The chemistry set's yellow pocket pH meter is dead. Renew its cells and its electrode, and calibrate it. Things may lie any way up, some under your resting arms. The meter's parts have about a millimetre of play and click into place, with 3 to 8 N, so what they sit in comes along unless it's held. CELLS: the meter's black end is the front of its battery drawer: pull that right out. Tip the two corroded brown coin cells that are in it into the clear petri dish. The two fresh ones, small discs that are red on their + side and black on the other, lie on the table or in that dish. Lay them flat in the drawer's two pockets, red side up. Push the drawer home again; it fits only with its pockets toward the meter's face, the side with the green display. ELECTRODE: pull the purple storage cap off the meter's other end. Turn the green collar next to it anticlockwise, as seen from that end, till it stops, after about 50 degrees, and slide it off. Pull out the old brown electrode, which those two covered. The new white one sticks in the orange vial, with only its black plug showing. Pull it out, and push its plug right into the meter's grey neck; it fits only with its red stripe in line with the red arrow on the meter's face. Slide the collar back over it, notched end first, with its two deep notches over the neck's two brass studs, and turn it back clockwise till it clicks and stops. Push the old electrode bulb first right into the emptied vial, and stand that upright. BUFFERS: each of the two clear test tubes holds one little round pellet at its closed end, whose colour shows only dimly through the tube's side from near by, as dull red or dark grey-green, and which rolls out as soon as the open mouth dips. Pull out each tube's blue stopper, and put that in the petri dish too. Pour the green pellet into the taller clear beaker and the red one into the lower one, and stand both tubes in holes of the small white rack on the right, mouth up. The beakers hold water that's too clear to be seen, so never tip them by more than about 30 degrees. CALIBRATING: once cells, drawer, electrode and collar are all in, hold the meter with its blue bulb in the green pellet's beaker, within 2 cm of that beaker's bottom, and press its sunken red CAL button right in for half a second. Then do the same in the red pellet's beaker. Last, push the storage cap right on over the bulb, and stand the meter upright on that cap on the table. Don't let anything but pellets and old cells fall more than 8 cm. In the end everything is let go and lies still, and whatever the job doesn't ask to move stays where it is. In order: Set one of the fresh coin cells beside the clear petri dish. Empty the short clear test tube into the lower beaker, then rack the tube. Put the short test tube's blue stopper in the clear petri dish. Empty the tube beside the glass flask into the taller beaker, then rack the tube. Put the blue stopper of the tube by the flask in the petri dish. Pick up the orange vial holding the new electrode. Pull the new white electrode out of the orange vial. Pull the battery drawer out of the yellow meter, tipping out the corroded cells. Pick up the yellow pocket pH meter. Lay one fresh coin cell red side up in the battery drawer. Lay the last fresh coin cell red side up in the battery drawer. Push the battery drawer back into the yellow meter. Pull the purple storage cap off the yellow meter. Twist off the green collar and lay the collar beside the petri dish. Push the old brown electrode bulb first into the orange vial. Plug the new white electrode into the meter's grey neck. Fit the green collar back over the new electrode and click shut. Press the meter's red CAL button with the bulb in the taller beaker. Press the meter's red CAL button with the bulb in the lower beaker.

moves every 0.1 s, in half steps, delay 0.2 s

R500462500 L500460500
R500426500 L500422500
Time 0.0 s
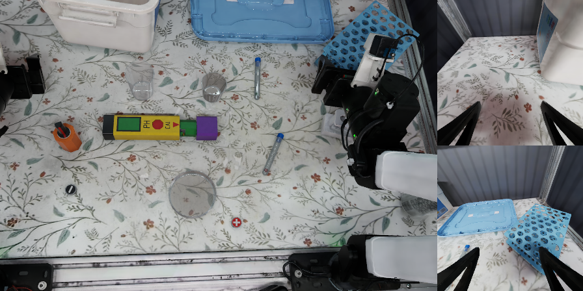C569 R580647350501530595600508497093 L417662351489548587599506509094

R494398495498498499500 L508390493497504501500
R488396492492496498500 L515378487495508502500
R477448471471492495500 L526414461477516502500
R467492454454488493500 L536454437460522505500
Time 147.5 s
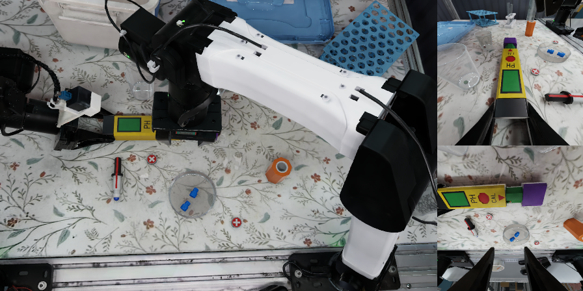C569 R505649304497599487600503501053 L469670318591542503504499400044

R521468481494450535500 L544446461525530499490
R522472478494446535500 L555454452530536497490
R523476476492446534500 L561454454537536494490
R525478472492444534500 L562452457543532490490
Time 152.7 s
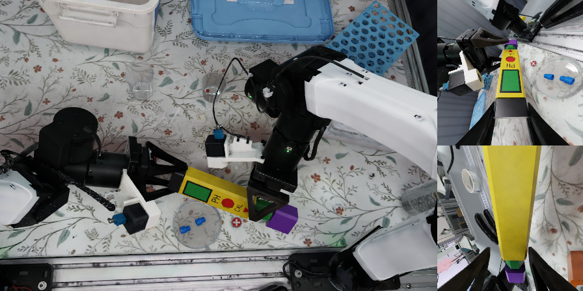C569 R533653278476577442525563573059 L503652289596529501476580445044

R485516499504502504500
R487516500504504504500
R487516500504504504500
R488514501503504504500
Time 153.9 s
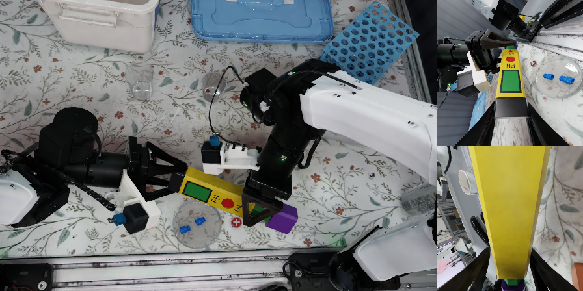C569 R532657277473578443523562575059 L503652289596530501476580445044

hold
hold
hold
R496496504501498498500
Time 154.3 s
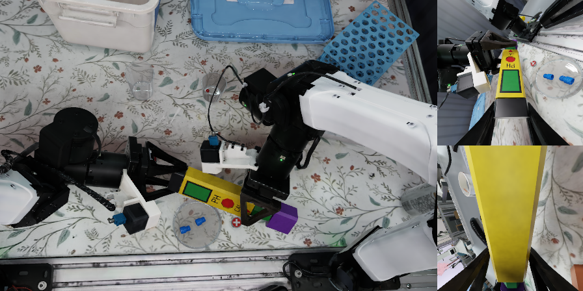C569 R531657277473578444524562575059 L503652289596530501476580445044

R492496507502494496500
R489494513501492494500
R487492518502492492500
R496496513499494488460
R504500504497496487460
R513504502497498487460
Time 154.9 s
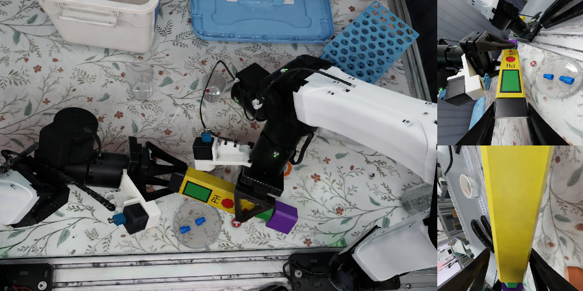C569 R528656279473579445521561577050 L503652289596530501476580445044

R511502501498498490466
R511502501498498490466
R511502501498498490466
R514502498496498489490 L496502507499496502490
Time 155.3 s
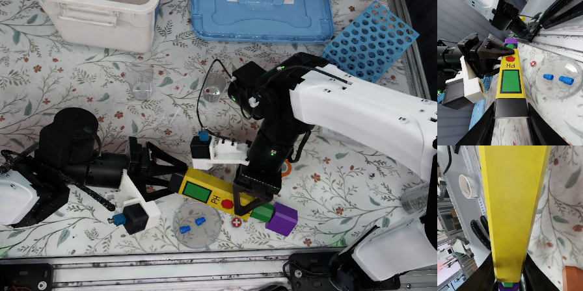C569 R528656279474579445521561577035 L503652289596530500476580445044

R519504494495498487490 L494504513499494502490
R522504491495498487490 L490506515498492504490
R528504489495498484490 L490508515498492504490
R531504487493496483490 L489510517498490504490
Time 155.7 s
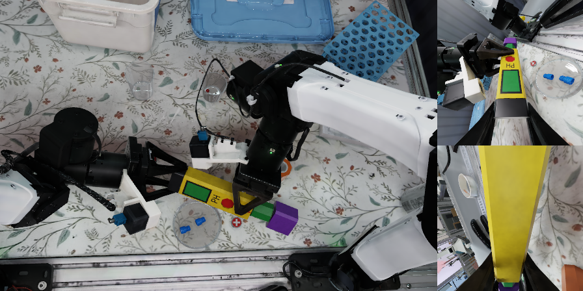C569 R528655280476579444522561576035 L503653289595530501476580445044

R534504486494496481490 L488512519499488506490
R538504483492496480490 L488512521499488506490
R539504479491496478490 L487514522499486506490
R541504480491496478490 L486514524499486506490
R543504477489496477490 L483516525499486506490
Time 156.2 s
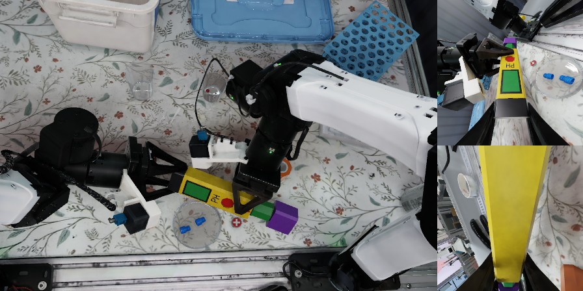C569 R528656280476579444521560577035 L503653289595530501476580445044

R546504476489498477490 L483516525498484508490
R546502476489496477490 L483516525498484508490
R546502476489496477490 L478516527498484508490
R546502476489498477490 L473516527498486508490
R546502474489498477490 L470514530498486508490
R546502474487498476490 L464516531498484508490
R547502472488496474490 L458516530496484507490
R544500470487498478490 L457512528499486506490
R539498470486498479490 L453510528499486506490
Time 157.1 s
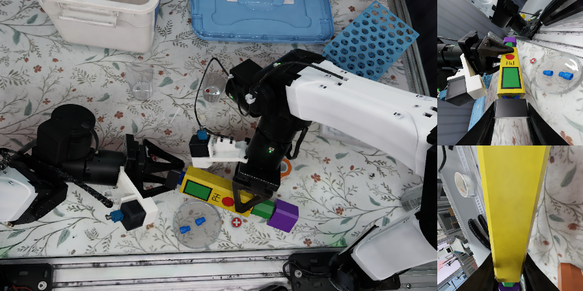C569 R528656281478581445522559578035 L501653290595530501475579444044

R535498470487498482490 L447508530499486506490
R532498471486498484490 L443508530501486507490
R529498472487498487490 L443508530501486507490
R526498475488498488490 L450508529501486507490
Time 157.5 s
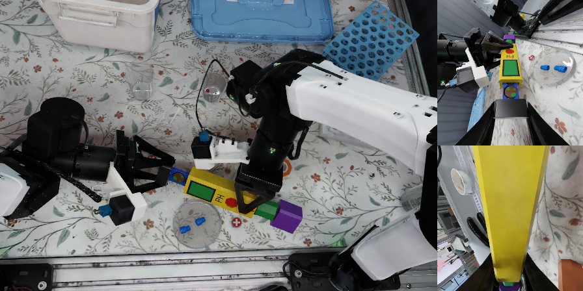C569 R530656280480581445524559577035 L497653292595530501475579444044

R520496478491498491490 L457506528502486505490
R504496488494498499490 L463502524503488504490
R476496513505500513490 L472508506498496504490
R466500523511502519490 L474510498496500504490
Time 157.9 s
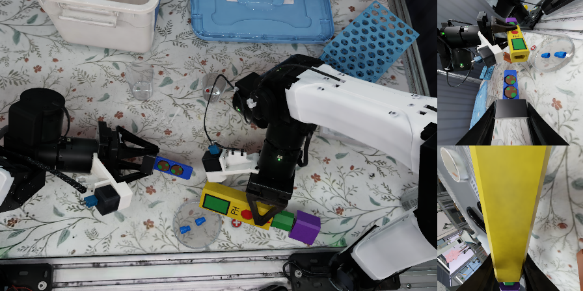C569 R537656275492577437531562572035 L491653297595531507478580444044

R466500523511502519490 L476508495494502504490
R469502522510502516490 L475504492492504503490
R472502520508502515490 L482504487491504500490
R480500513505502512490 L488506483491504500490
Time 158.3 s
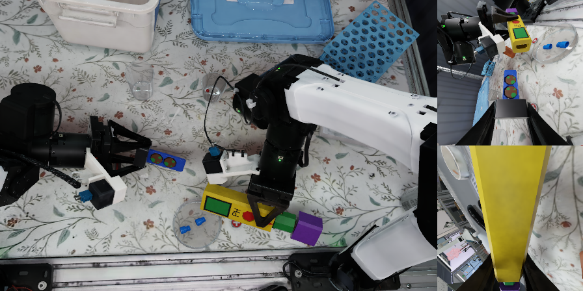C569 R537656275491578437530562573035 L487654300594533510478581445044

R488500505504502506490 L492506480491504500490
R495500502 L492508480491504500490
L492508480488504501490
L492506480489504499490
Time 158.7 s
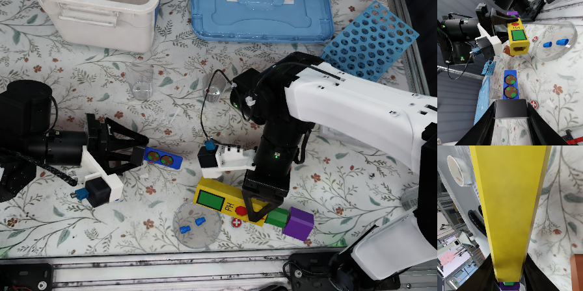C569 R534656277487579440527561574035 L487653300594533511478581446044

L495506484491502500490
L495504487493502501490
L496506489
L497506492
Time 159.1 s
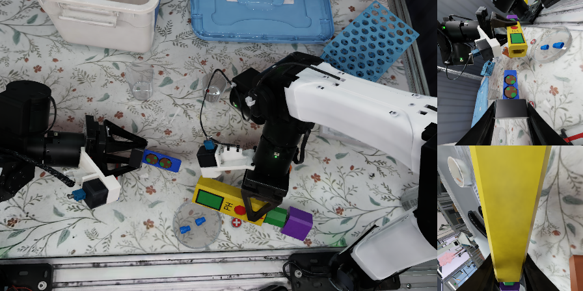C569 R534656277486579440527561574035 L486653299594533509477580444044

L497506496
L498504499
hold
hold
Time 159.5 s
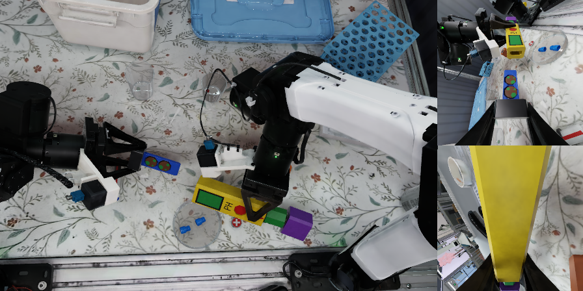C569 R534656277486579440527561575035 L486654298594533507477578442044

hold
R510488525503508508490 L499500493487492503490
R518478554506516519490 L497496487478484505490
R518476554508516520490 L498496490477484506490
R518470563510516525490 L498496495471478508490
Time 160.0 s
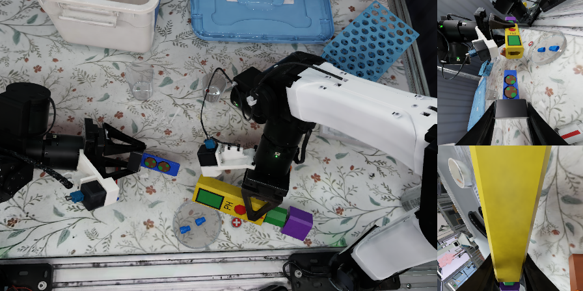C569 R534656278484579441528561574035 L485654297594534507477577440044

R516464562509514527490 L500502496463476511490
R514468552506512523490 L497504496468478511490
R518464558509514527490 L497504496465474512490
R517462560508514529490 L497506496462472514490
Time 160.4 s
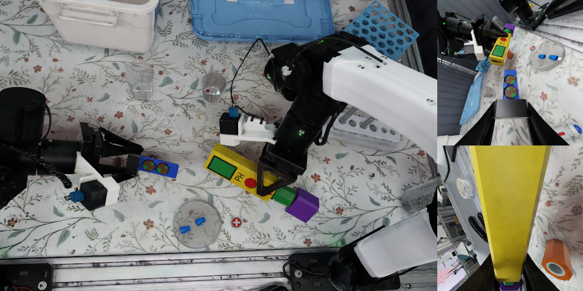C569 R538652289468580449531560574035 L485651295593536510481569430044

R514466549505512525490 L499506497467476513490
R506476532505506518490 L496504498464472513490
R499490506499498511490 L497502501462468514490
R496494498496496507490 L500496500457466514490
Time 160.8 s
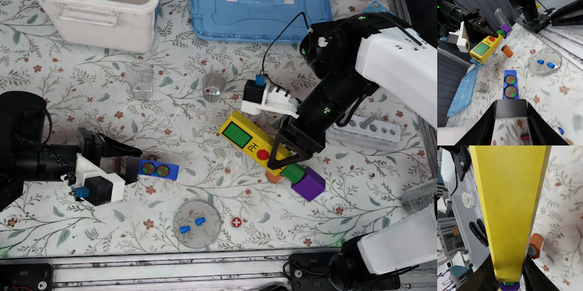C569 R541648298455578457532559574035 L485651293590541512485556419044

R498496499497498505490 L503492504457464514490
L504490509456462516490
L504488509456462516490
L505486507457460514490
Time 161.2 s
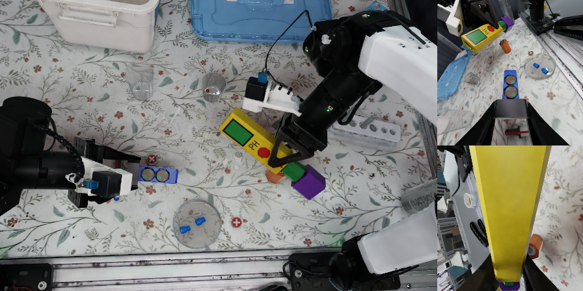C569 R541647299454578457530559575035 L485651291586550513493537407044

L505486507457460514490
L508488506457460514490
L510486507459460515490
L511486505459460515490
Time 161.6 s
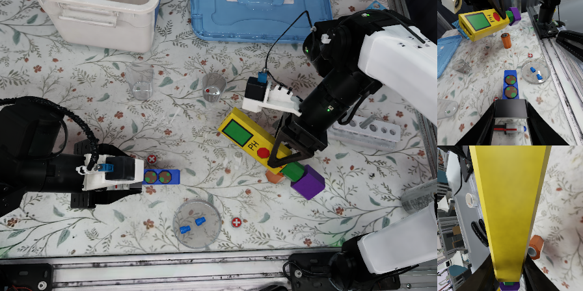C569 R540647298453577456528560575035 L486651289580558512505515401044

L512486504460460514490
L513490504461460516490
L515492501461460516490
L518492500461460516490
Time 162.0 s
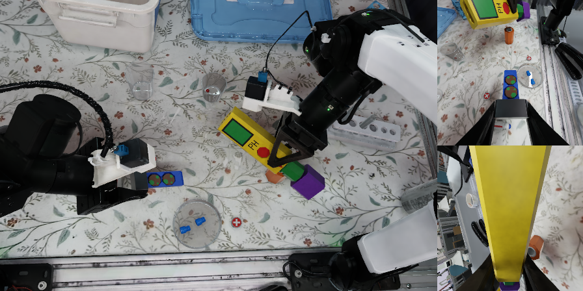C569 R540647298453576456528560575035 L488649287575566510519493402044

L518492500462460514490
L521494499462460514490
L524494496462460514490
L526494493462462514490
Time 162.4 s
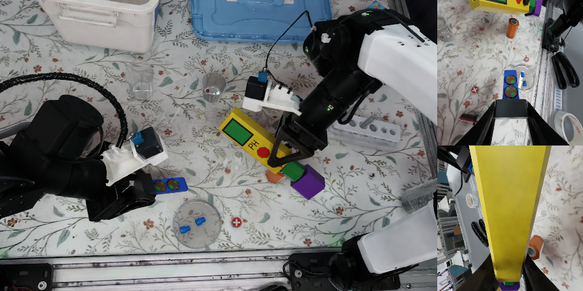C569 R540647298453576456528560575035 L490650284568573504534473410044

L529494492463462515490
L530496488463462515490
L532498485463462515490
L533502483463460515490
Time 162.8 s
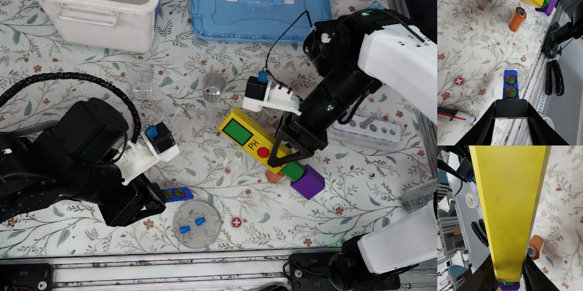C569 R540647298453576456528560575035 L494650280563578497549457424044

L536502482464460513490
L537504480466462514490
L536502482470466512490
L533500487475470510490
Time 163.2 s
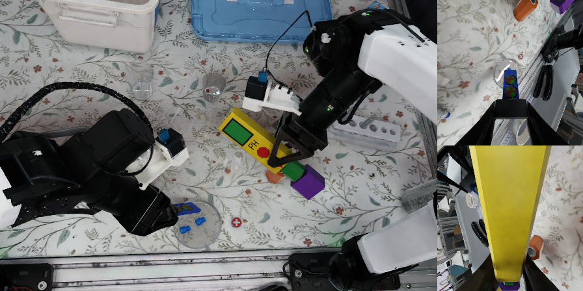C569 R540647298453576456528560575035 L498652274558581489563447443044

L529498492481474506490
L528496494487480505490
L530494495489484504490
L531494495492486503490
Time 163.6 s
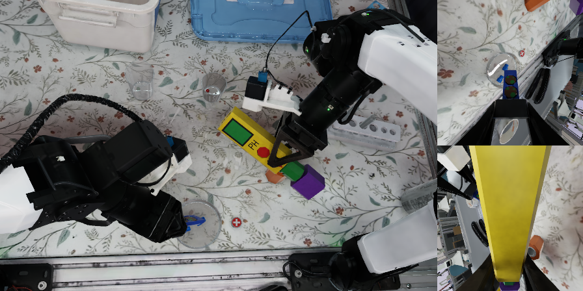C569 R540647298453576456528560575035 L501654270554582483572444460044

L530494497493488501490
L529494496494488499490
L530492499495490497490
L528490503499492497490
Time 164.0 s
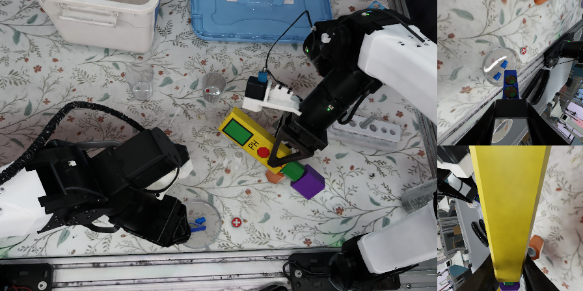C569 R540647298453576456528560575035 L502656268552583481577444468044

L526488506502494496490
L522488509504496496490
L523486512507498495490
L523486512507498495490
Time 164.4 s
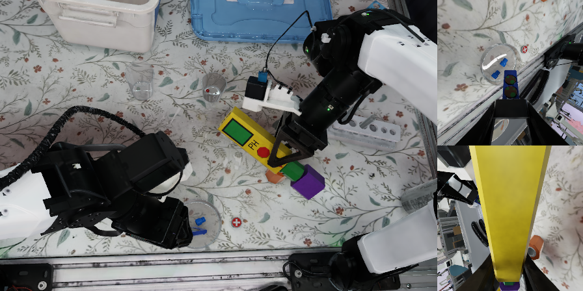C569 R540647298453576456528560575035 L503656267552583479578444473044

L521488511507500495490
L519490512506500496490
L511496510
L504500506
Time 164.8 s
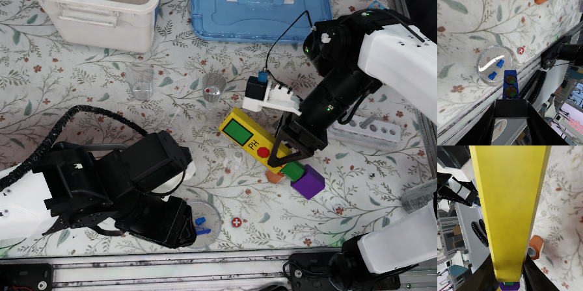C569 R540647298453576456528560575035 L504655267554582480577442473044

L500502504
hold
hold
hold
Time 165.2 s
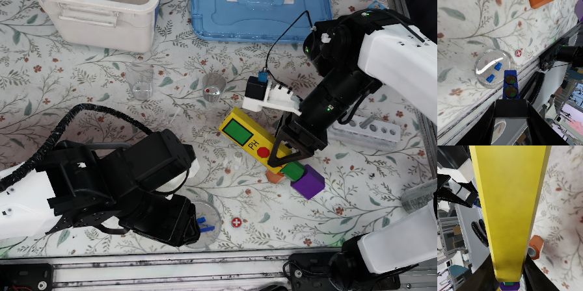C569 R540647298453576456528560574035 L506654268554582481577443472044

hold
hold
L500496504484498501490
L502492510470498503490
L500494509453500504490
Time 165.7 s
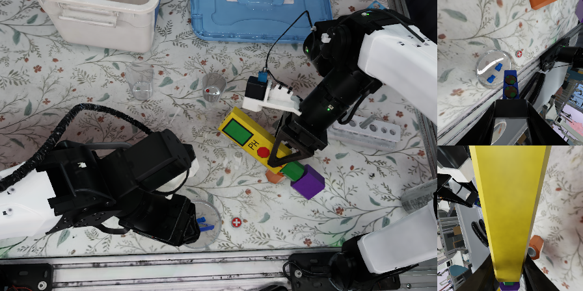C569 R540647298453576456528560574035 L506655268554582481577443472044

L492496503444502505490
L486498488439506505490
L484494479436508504490
L483492476434506503490
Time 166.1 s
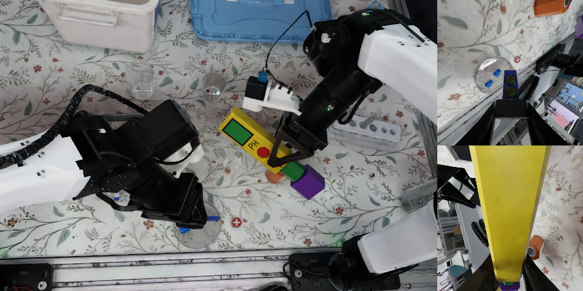C569 R540647298453576456528560574035 L508655274554579470579440485044

L483490476434506503490
L483488476431504504490
L483486476431504504490
L481482475431502504490
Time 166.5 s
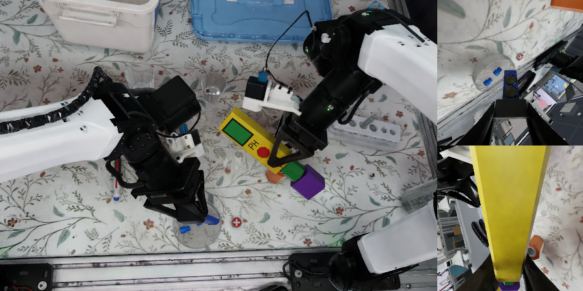C569 R540647298453576456528560574035 L508656275551570450580440499044

L479480474431502504490
L479478474436500504490
L481476475440498504490
L481472475449496504490
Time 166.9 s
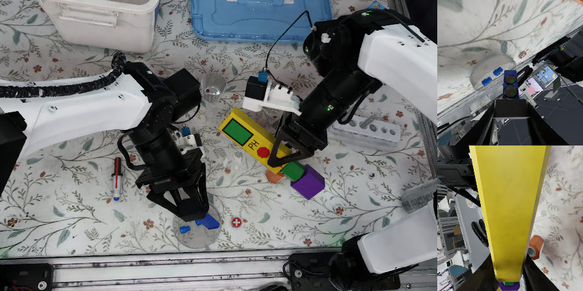C569 R540647299453576456528560574035 L509658276549556434581442511044

L483470476455496505490
L484470479464496505490
L485472481469494505490
L485474481472494506490
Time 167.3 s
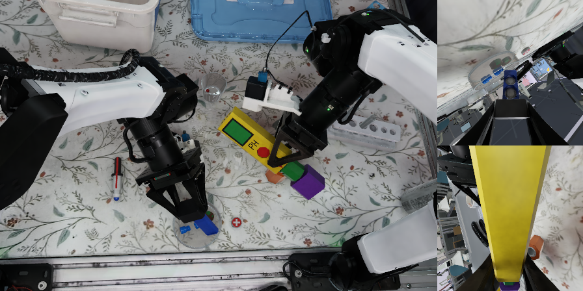C569 R540647299453576456528560574035 L508658275548546425581444518044

L487476482474492507490
L486478484476492508490
L487482485479494507490
L487488487483496507490
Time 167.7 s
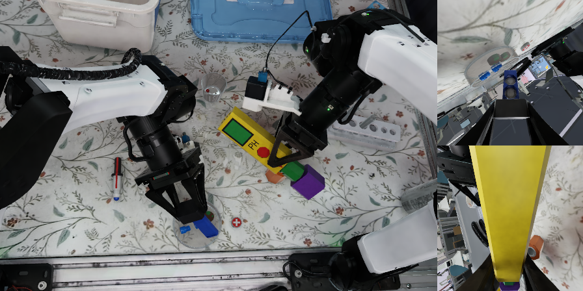C569 R540647299453576456528560574035 L508657275549542424581444520044

L489494486487498507490
L492498489490498506490
L495500493496500504490
hold
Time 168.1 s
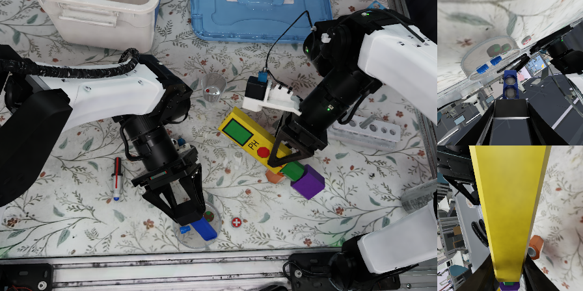C569 R540647299453576456528560574035 L507655273550538422581447526044

hold
hold
L496490507511500501490
L496476513521502499490
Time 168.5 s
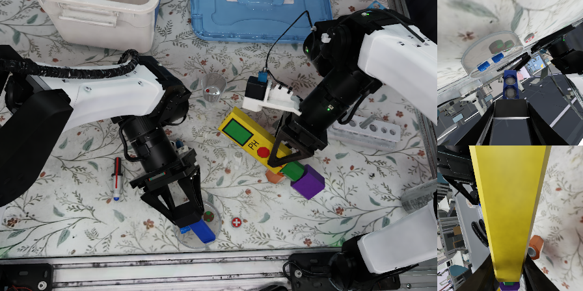C569 R540647299453576456528560574035 L507654273550537421581449527044

L492470525535502497490
L491466536552504495490
L489472544562504493490
L488484547565504494490
L488496550566504497490
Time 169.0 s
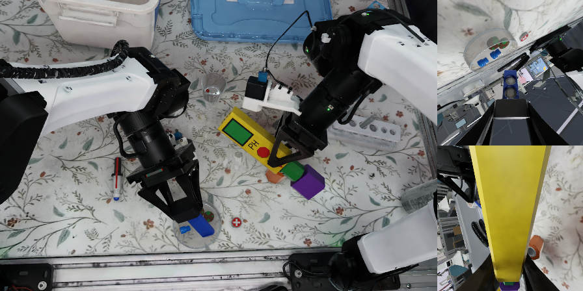C569 R540647299453576456528560574035 L506650275550545426581445521044

L488500555568504498490
L492500556569504496490
L493498559572504495490
L494498562572504494490
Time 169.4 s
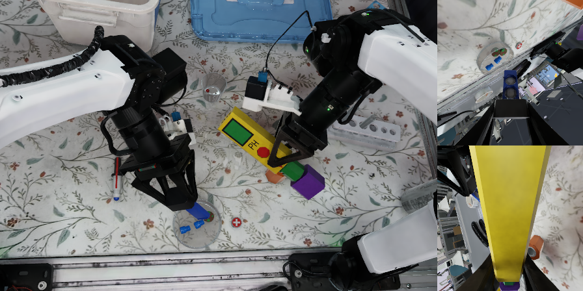C569 R540647299453576456528560574035 L503649279549561438581441505044

L497498565575504493490
L500498567576504491490
L503498571577504489490
L504496573579504490490
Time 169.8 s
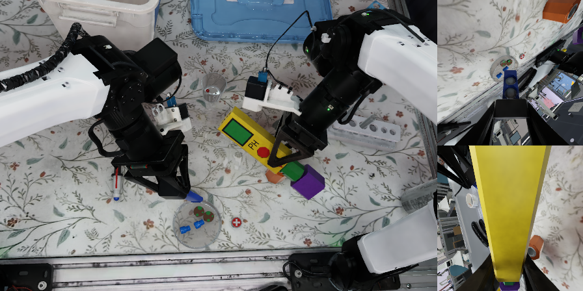C569 R540647299453576456528560574035 L500649284548575454580442488044

L508494578580504488490
L512492580582506487490
L513492582583506486490
L514490585583506486490
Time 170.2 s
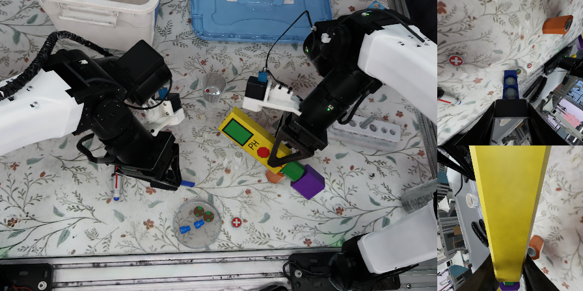C569 R540647299453576456528560574035 L497652289547584474580447472044

L516486589586506485490
L522482591587506483490
L523478594588504481490
L525474597590504480490
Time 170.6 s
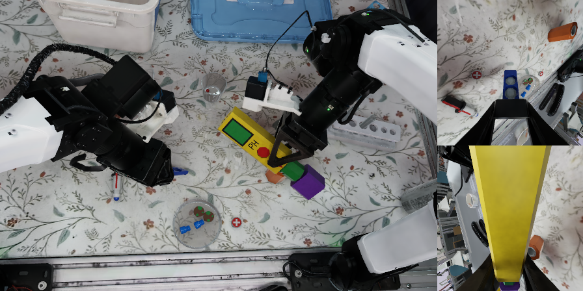C569 R540647299453576456528560574035 L493657293546588494578456457044

L526470600591504478490
L530464602591504478490
L532460603592502477490
L525464602593500479490
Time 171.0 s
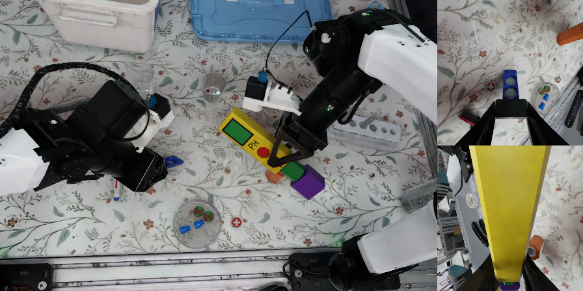C569 R540647299453576456528560574035 L491663298548586514575467443044

L517468600592498481490
L513474596587496483490
L512476593580494484490
L510470579564492487490
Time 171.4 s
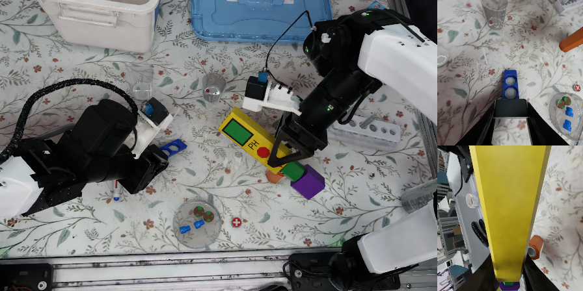C569 R540647299453576456528560574035 L492666304555575536570482431044

L507474562547490490490
L504478551535488493490
L503482544529488492490
L501486538523488494490
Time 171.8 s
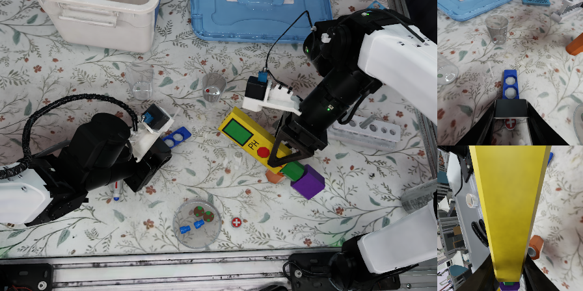C569 R540647299453576456528560574035 L493669310559564548567494426044

L497490532521488495490
L495490529517490497490
L493494528516490499490
L492498525513490500490
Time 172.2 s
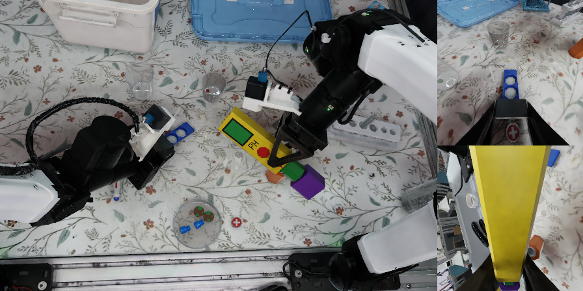C569 R540647299453576456528560574035 L494670312561560552568495426044

L490500524513488500490
L489500521511488501490
L486500520510488503490
L487500518510488503490
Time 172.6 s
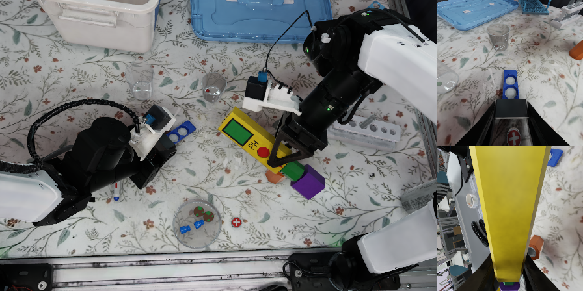C569 R540647299453576456528560574035 L495670312562558553567496426044

L487500518509488504490
L487500518509488504490
L485500517507488504490
L485500517507488504490
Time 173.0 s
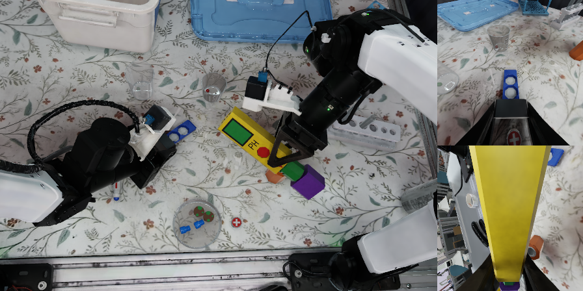C569 R540647299453576456528560574035 L495670313562557553567496426044

L486498515507490504490
L486498515507490504490
L494500508504494502490
L500500500500500500490
